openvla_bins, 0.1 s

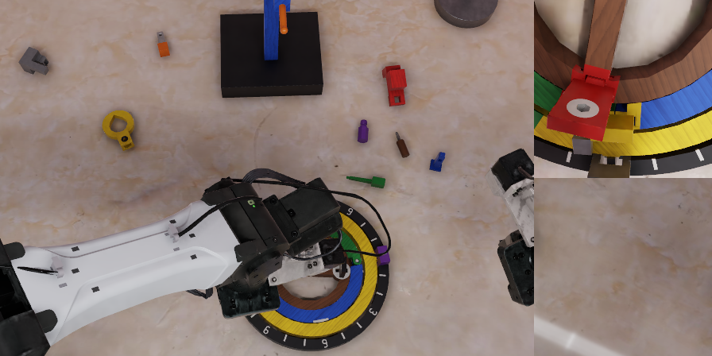R 279 82 740, -19 0 98, 91 -39 17, 0. L -30 129 803, -5 32 95, 19 93 -31, 10. Camera 845, 0 -39 -92

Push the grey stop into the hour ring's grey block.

128 128 128 128 128 128 0 125 125 127 126 135 126 25
